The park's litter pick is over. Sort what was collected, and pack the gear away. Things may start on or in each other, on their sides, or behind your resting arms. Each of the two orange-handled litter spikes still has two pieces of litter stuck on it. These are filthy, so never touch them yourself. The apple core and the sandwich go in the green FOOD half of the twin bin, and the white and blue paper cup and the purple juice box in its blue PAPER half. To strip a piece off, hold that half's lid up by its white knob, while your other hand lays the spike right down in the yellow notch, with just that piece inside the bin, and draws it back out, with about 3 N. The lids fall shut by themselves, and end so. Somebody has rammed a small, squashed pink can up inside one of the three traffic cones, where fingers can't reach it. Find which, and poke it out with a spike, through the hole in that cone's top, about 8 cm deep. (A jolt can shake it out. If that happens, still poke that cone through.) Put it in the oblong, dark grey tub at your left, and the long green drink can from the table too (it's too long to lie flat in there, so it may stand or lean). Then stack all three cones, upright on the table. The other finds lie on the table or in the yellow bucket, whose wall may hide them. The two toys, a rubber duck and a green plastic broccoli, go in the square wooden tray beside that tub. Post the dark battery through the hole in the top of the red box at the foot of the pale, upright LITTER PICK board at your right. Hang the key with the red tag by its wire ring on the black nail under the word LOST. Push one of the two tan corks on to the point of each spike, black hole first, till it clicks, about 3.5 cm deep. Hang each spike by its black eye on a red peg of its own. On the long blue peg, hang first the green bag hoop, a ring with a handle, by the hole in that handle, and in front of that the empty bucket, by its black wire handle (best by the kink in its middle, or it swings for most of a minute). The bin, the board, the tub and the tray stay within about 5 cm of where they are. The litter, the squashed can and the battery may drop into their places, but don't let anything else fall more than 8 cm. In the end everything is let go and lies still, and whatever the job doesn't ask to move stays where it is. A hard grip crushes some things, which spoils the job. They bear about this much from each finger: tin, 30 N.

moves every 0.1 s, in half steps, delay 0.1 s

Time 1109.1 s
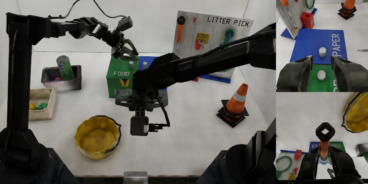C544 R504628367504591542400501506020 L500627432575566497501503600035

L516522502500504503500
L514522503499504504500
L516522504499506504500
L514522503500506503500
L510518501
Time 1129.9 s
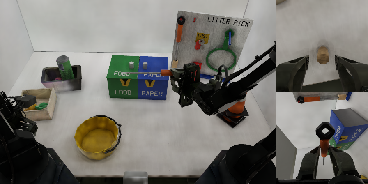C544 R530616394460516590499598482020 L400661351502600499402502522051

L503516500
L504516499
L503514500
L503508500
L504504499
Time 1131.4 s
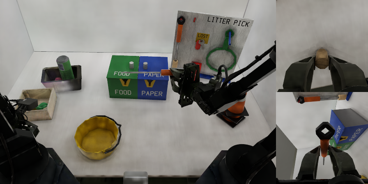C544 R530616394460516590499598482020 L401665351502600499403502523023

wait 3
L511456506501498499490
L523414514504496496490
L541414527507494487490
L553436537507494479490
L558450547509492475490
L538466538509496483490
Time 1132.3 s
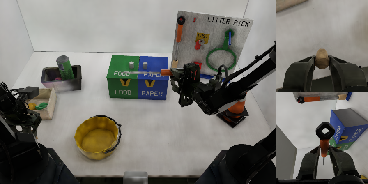C544 R530616394460516590499598482020 L410652354511599501403511521023

L538468538507496482490
L545464546507496476490
L549464547507496473490
L552462550507496468490
L558460550506496463490
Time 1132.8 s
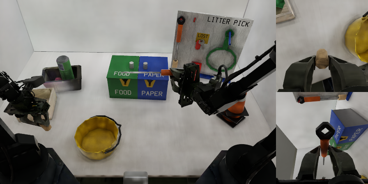C544 R530616394460516590499598482020 L421646361529596505406528519023

L545466543504496470490
L548466543503496469490
L553464548503496463490
L541470538503498472490
L539470540502498470490
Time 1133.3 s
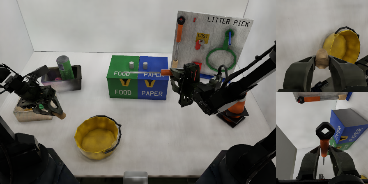C544 R530616394460516590499598482020 L433639368552585506415550516023

L548464546503498463490
L559460551502500456490
L562458551502500453490
L562456551500500452490
L560458550500500452490
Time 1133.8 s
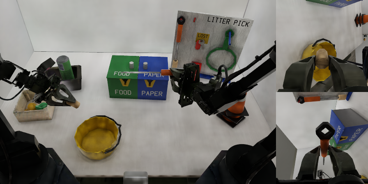C544 R530616394460516590499598482020 L445633375575566506434573515023

L558456550502502453490
L559456548502504453490
L559454551503504452490
L560456550503504452490
L555456550506502455490
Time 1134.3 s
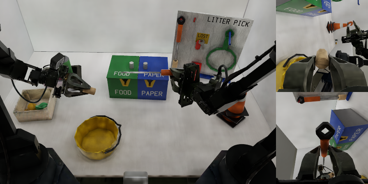C544 R530616394460516590499598482020 L459625384593536502464592513023

L548460543507502462490
L538464538507502468490
L521476527506502480490
L517478523507502484490
L514478523507500484490
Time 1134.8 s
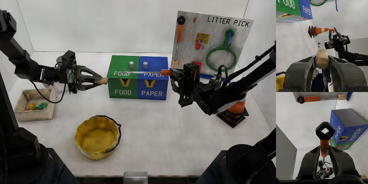C544 R530616394460516590499598482020 L468620390599514500486598514023

L515478524507500484490
L513480521509500486490
L510480518509500489490
L507482518509500489490
L508482517509500489490
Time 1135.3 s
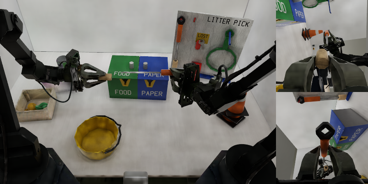C544 R530616394460516590499598482020 L472618392600505500495599515023

L510482518509500489490
L506484517507500490490
L501484513506500494490
L497486511506500497490
L496488510507498499490
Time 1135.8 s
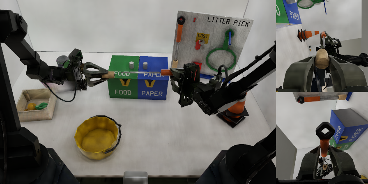C544 R530616394460516590499598482020 L474617394600500499500599516023

L496488510506498497490
L496488510506498497490
L496488510506500497490
L496492507
L496494504
L499496501
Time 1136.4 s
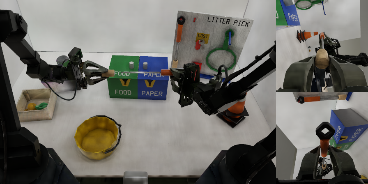C544 R530616394460516590499598482020 L474615394600499499502598517023

hold
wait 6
R494498497500502497490
R490498496
R484494493
R484492496
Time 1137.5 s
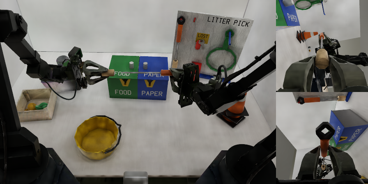C544 R529616394462517591500598482020 L474615395600498499502598518023

R486494497
R484494498500500497490
R484494498
R489496497
R493496499
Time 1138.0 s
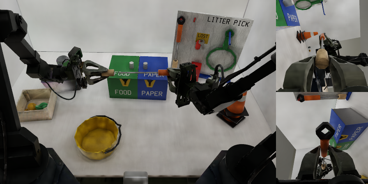C544 R527615394462517591501598482020 L474615395600498499502598518023

R494496500
R494498500
R494496500
R496498499
hold
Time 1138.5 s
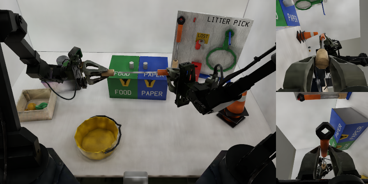C544 R526615393462517591501598482020 L474615395600498499502598518023

hold
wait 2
R497498497
R494498497
R494500497
hold
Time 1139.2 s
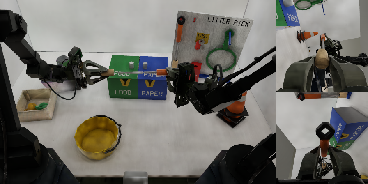C544 R526614393462517591501598482020 L474615395600498499502598518023

hold
hold
R497502500
R493502501
R491502503
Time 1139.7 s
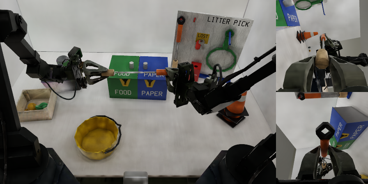C544 R525614393462517591501598482020 L474615395600499499502598518023

R490504501
R490504501
R490506501
R490506501
R490504499
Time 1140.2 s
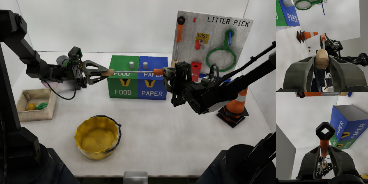C544 R523614393462517591500598482020 L473615395600499499502598518023

R490502499
R487504499
R486504497
R486502497
R486502497
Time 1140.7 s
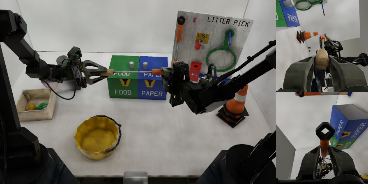C544 R522614394463517591501598482020 L473615395600498499502598518023

R484502498
R482502498
R482502498
R487502499
R487500499
